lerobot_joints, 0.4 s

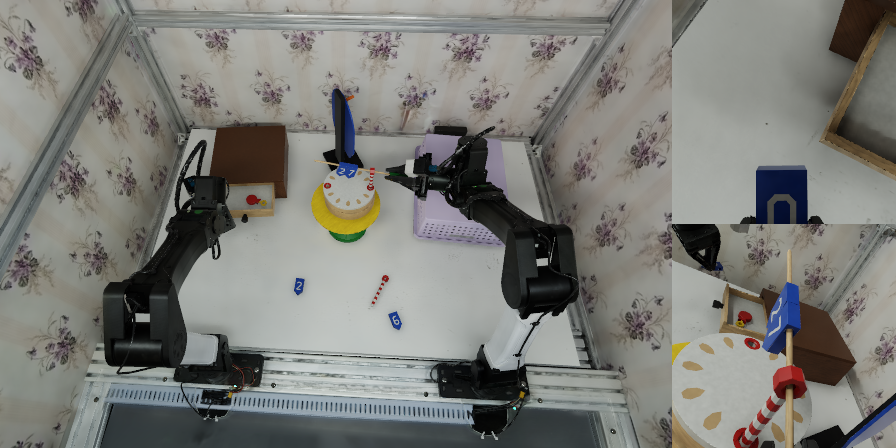R joints 8 109 71 14 -70 -48, 423 -79 224, 18 98 -13, 89 -10 45, 11. L joints 2 81 51 -30 -20 -25, 333 370 113, 47 36 -80, 55 -84 -6, 21. Camera -140 16 950, 50 3 -86, 5 -100 -1
{"right_j1.pos": 8.1, "right_j2.pos": 108.5, "right_j3.pos": 70.9, "right_j4.pos": 13.7, "right_j5.pos": -69.8, "right_j6.pos": -48.5, "right_grip.pos": 12, "left_j1.pos": 1.8, "left_j2.pos": 80.6, "left_j3.pos": 50.6, "left_j4.pos": -29.6, "left_j5.pos": -20.4, "left_j6.pos": -25.1, "left_grip.pos": 24}

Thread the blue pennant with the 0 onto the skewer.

{"right_j1.pos": 8.1, "right_j2.pos": 108.5, "right_j3.pos": 70.9, "right_j4.pos": 13.7, "right_j5.pos": -69.8, "right_j6.pos": -48.5, "right_grip.pos": 0, "left_j1.pos": -20.4, "left_j2.pos": 77.6, "left_j3.pos": 62.4, "left_j4.pos": -39.2, "left_j5.pos": -32.6, "left_j6.pos": -23.7, "left_grip.pos": 16}
